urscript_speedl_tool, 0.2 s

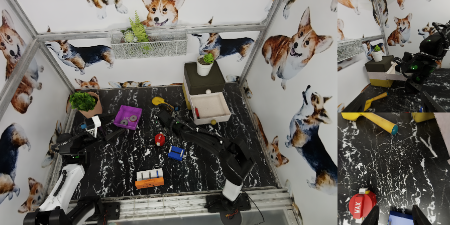R 25 825 456, 5 85 53, 99 0 -11, 45. L -212 620 374, 87 -15 47, 49 17 -85, 75. Camera 954, -1 83 56, 100 1 0

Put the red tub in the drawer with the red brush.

speedl(in_tool([0.076, 0.208, 0.015, 0.22, 0.46, -0.29]), a=5) # right
rq_move(132) # right
speedl(in_tool([0.000, 0.000, 0.000, 0.00, 0.00, 0.00]), a=5) # left
rq_move(47) # left
